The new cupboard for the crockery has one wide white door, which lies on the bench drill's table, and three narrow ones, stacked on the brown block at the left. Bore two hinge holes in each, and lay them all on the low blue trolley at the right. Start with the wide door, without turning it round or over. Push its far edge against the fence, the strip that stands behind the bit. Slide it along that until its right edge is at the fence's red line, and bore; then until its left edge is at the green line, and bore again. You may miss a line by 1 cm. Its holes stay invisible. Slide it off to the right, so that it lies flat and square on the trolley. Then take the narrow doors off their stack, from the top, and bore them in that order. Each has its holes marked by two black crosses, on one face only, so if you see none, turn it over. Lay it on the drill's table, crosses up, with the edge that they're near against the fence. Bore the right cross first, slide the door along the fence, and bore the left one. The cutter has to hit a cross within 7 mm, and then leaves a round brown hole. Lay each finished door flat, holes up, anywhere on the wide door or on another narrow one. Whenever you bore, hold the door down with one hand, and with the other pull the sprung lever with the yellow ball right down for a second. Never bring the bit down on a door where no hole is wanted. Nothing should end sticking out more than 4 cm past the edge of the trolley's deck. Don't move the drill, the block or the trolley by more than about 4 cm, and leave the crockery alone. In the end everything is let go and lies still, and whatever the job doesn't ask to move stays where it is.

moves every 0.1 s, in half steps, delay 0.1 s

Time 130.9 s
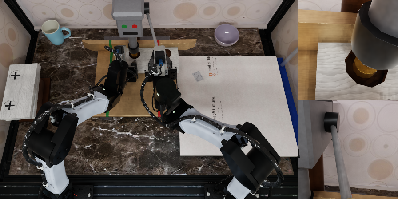C568 R508667360492495600599493508032 L480707374517546587598483490060

R497686500464494509490 L465586482481496515500
R497696500458494506490 L464590481481496515500
R497708500453494502490 L465594479480496516500
R497708500449494500490 L464598478479496515500
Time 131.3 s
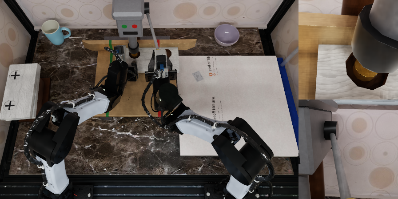C568 R508667360493485599600497507032 L480707375517544588598483490060

R497706500445492498490 L464602478477496516500
R496708501442492495490 L464598475475496517500
R496708501440492492490 L465592472474498519500
R496708501440492492490 L463590471473498517500
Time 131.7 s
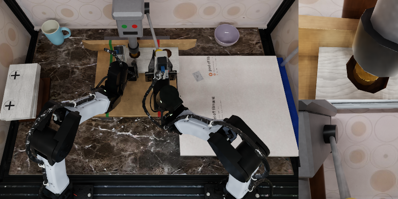C568 R508667360493482598600499507032 L480707376516542589598482490060

R496708501438492494490 L463586471473498517500
R496708501438492494490 L463582471471498518500
R497708500438492494490 L463578471473498517500
R497640490438492494490 L463574471473498517500
R498572478438492494490 L463570471473498517500
R498518476437492492490 L463566471473498517500
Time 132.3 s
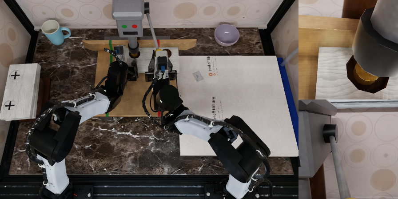C568 R508667360493486599600500507032 L480707376516542589598482490060

R499468473445494493490 L463562471471498518500
R500432477452494492490 L463540471474498519500
R499402483459494494490 L463518471474498519500
R499388498467494494490 L464498468473488501500
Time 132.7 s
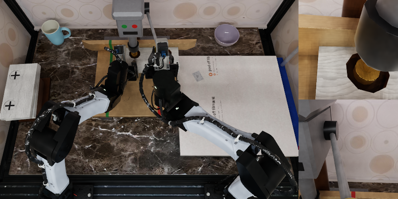C568 R508658358493508599600500507032 L480707375516544588598483490060

R500388513472492497490 L465476472473478483500
R499426521473492499490 L466494484481478482500
R498456520472494500490 L470508498489482486500
R499482511474494500490 L481506502497488493500
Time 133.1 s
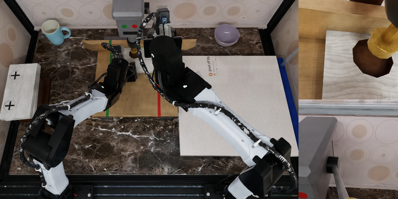C568 R508636363492516598600498508032 L478708372515554583597478497060

R498496504480494501490 L491504502499490496500
R501496504489498506529 L504502502500492500500
R503494503496500508529 L514502504500492500500
R497492477500496516526 L532502505501492502500
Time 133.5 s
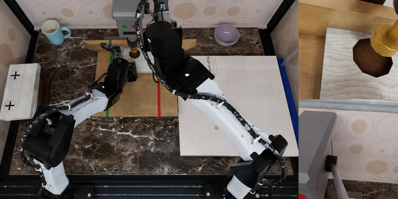C568 R510635365494525597600494508046 L479708372515554583597475499060

R477490436501490530500 L544500503501492502500
R476500394497474547500 L558500502
R479500360496460565500 L564502500
R516500374492452586500 L550502501
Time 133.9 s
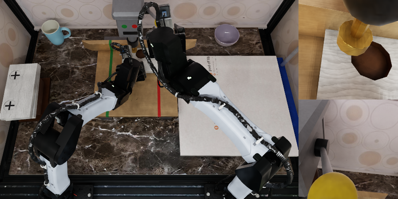C568 R513643361494532595599490510060 L488708372514554583597475500060

R543502401489450601500 L532502502500494500500
R563518431484452608500 L508504504498492501500
R564538443479450607500 L491506502497490503500
R544558462470450606500 L475494476496496508532
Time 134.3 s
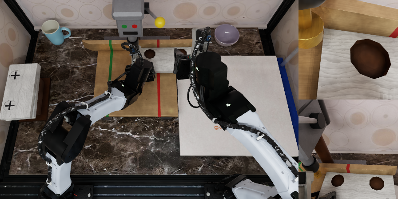C568 R530652349473534590595522521060 L495708372514554583597475500060

R532566482464450604500 L467482450496500514532
R505566516454450602500 L420464411492502522519
R483574539447448597500 L368450388490502532500
R468580552442446596500 L332430389492494532500
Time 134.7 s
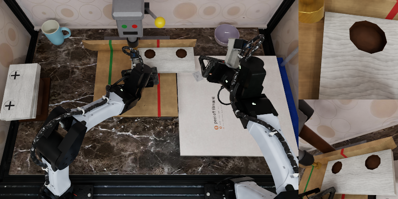C568 R549670353454537581578560517060 L493708362514559580598480497091

R466570556439448596500 L316408407500486526500
R476544566448456591500 L303420451501464520500
R485536574451460586500 L291446484496446521500
R481524559461466570500 L286478516489428522500
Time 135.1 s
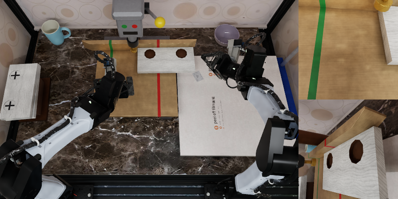C568 R553694368431539561548587500060 L468696349504562578599489504091

R480516545467470558500 L282492527486418521500
R466484509478476543500 L286480537490412519500
R458460490486480534500 L287480536491408518500
R457454476489482527500 L285484527488408520500
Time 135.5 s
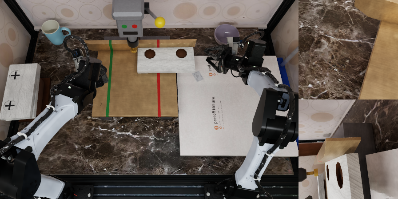C568 R557703379421532553531594490060 L438695355472568568592499540091

R458454477492484525500 L285486517485406520500
R460456479492484522500 L290480521488410520500
R461458480494486521500 L294476525488412520500
R466462481494488518500 L327472525494428518500
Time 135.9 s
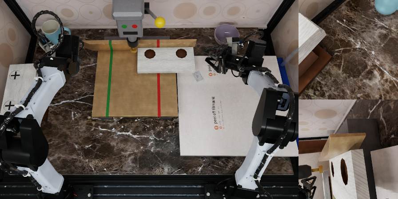C568 R556702379419529551528596490060 L408695365444570544567506574091

R473466486494490515500 L356472522498442517500
R477472488496492511500 L408476495497462515500
R484478490498496507500 L444478481499476514500
R493482495 L467482472496484514500
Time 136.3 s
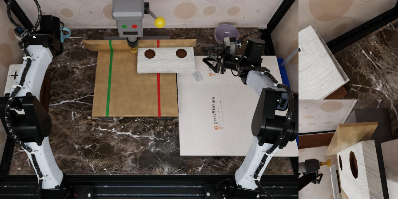C568 R553700377415525546522597488060 L390694372434569529546508588091

R500488497 L471480474497488513500
L472478479500488513500
R502510499 L472478481500490513500
R502514499 L475480485502490512500
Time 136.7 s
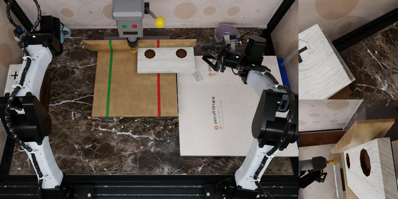C568 R552696377414523546521597490060 L389694371432569526544510589091

R502514499 L481482490502494509500
R502514499 L485484491502496506500
R502514499 L489488493
R503512500 L493490495
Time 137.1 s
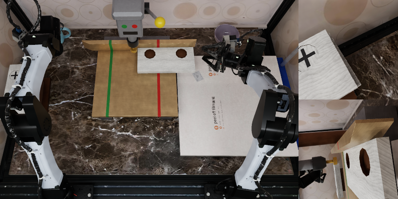C568 R552696377414523546520597489060 L387692370429566524542512590091

R503508500 L497492497
R503508500 L502492499
R503508500 L502492499
R501506502 L501494502
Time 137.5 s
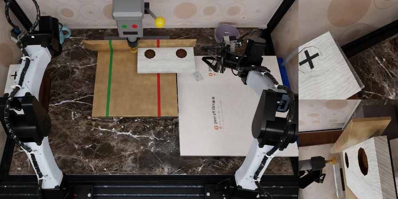C568 R552697376414523546521597489060 L386692369428565523541512590091

R503504503
L503502503
L503504503
L501504502
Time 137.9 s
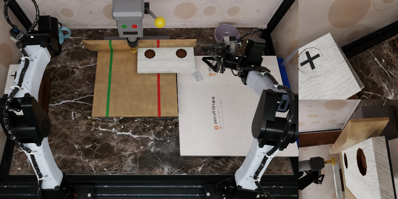C568 R552697376415524547521597489060 L386691369428565524541511591091

L501504502
hold
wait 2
R502504506508498504494 L486508499500494500500
R503506510518496509494 L472514497500490500500
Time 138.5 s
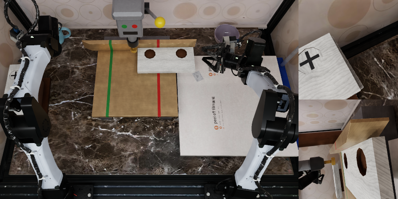C568 R552697377415524547521597489059 L386691369428565524541511591091

R508538509514496511500 L448526490500482500500
R510572502505496516500 L432536489500478500500
R502578493497496515500 L423546491503474500500
R493566488494496515500 L422554496503474500500
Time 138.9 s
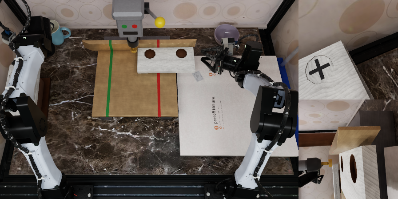C568 R553704378414518547518598494055 L379691367427565520534510594091

R478526489501494514500 L440572499500476500500
R467500494509494514500 L456584500498478501500
R457490494507496512500 L478582502497484503500
R441492491505494509500 L492578499496490501500
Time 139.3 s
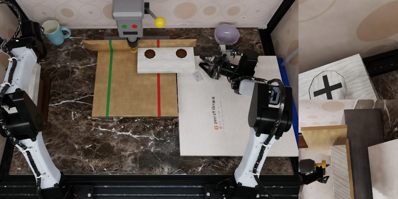C568 R552711378413514548512599493055 L369700365426566511523509597091

R435496493502496506500 L497566497494492502500
R438502496 L497558497494494502500
R453506499 L497546484494496502500
R466510499 L499542470494496502500
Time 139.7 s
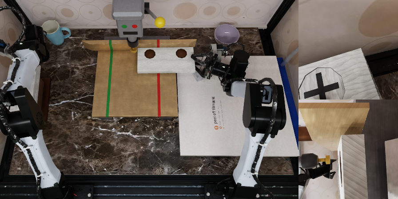C568 R542709377411510545510599497055 L369705365426566510521509597091

R483510501 L501532450494496502500
R493512501 L502524436
R496512498497502505460 L505524427495498497500
R496512498499502508460 L503524421492498496500
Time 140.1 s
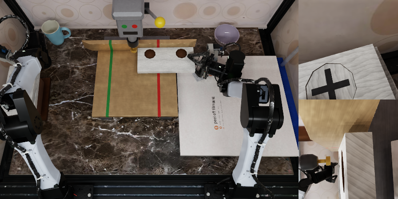C568 R539708377412510546510599497045 L369707359423563511520508598091

R495512497500500513465 L502526429491498495500
R495506497503500513481 L501526440488498494500
R495504494500500510482 L500526459488500494500
R494504492501498507483 L502526470487500493500
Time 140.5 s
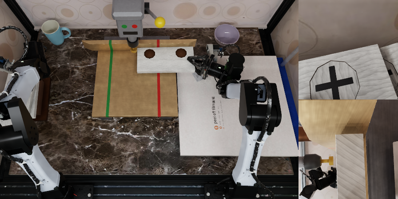C568 R539709377411505546505600498019 L369707351423563511519506598091

R508488481502500506490 L501502494487500493500
R521472472504500505490 L500478513487500493500
R543446445505508506490 L499444521488506494500
R561418420506514508490 L501426527491514495500
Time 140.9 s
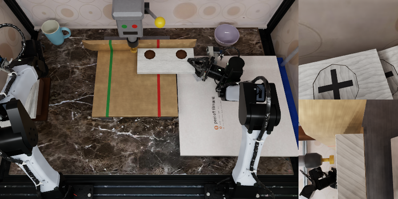C568 R540710375412504547503600498019 L369702351423563511519507598091

R565398399508522509490 L513440507500526490468
R561382397513528510490 L523446494514536486468
R553378400516534507490 L540452447544536478482
R555376406519538505490 L550450418569534470500
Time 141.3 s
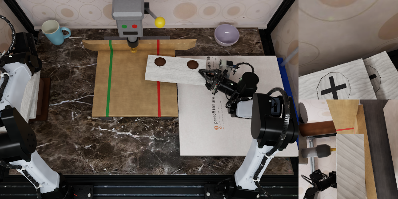C568 R550704358418505557499599490018 L370693350427565520529503596061

R585390421518550501490 L560462405587530461500
R615410432515562496490 L564466420597530455500
R642440449508574494490 L578478434602532448500
R652462459502578493490 L589486438601536441500
